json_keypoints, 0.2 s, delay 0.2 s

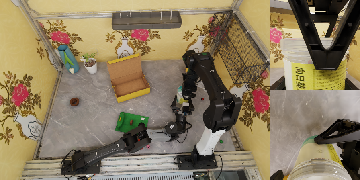R 331 -275 196, -2 -3 -100, -97 23 1, 88. L 319 -265 144, 91 -18 38, -20 -98 1, 72. Camera -122 11 919, 55 0 -84, -3 -100 -2
{"right": {"points": [332.9, -271.6, 315.8, 383.3, -287.4, 195.2, 277.9, -262.0, 196.6]}, "left": {"points": [209.5, -243.5, 99.2, 309.7, -309.9, 144.6, 327.6, -220.0, 143.9]}}

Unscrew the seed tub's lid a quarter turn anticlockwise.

{"right": {"points": [331.2, -270.3, 317.4, 380.8, -283.0, 196.1, 275.4, -257.6, 198.8]}, "left": {"points": [209.2, -244.5, 96.1, 311.2, -307.0, 137.9, 326.9, -227.1, 139.7]}}
